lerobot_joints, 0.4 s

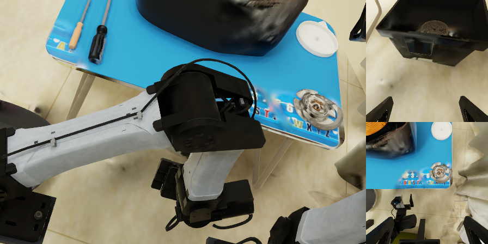R joints -12 77 97 -84 -5 -11, 276 -274 580, 45 0 -89, -1 -100 0, 95. L joints -72 148 65 13 -49 -62, 249 -108 136, 80 2 -60, 1 -100 -3, 90. Camera -297 109 988, 61 -18 -77, 12 -94 31
{"right_j1.pos": -11.9, "right_j2.pos": 77.3, "right_j3.pos": 97.0, "right_j4.pos": -83.8, "right_j5.pos": -5.2, "right_j6.pos": -10.7, "right_grip.pos": 100, "left_j1.pos": -71.7, "left_j2.pos": 147.5, "left_j3.pos": 64.9, "left_j4.pos": 13.2, "left_j5.pos": -49.5, "left_j6.pos": -62.4, "left_grip.pos": 96}

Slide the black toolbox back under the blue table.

{"right_j1.pos": -11.9, "right_j2.pos": 77.3, "right_j3.pos": 97.0, "right_j4.pos": -83.8, "right_j5.pos": -5.2, "right_j6.pos": -10.7, "right_grip.pos": 100, "left_j1.pos": -74.7, "left_j2.pos": 130.5, "left_j3.pos": 60.1, "left_j4.pos": -5.4, "left_j5.pos": -42.7, "left_j6.pos": -69.0, "left_grip.pos": 100}
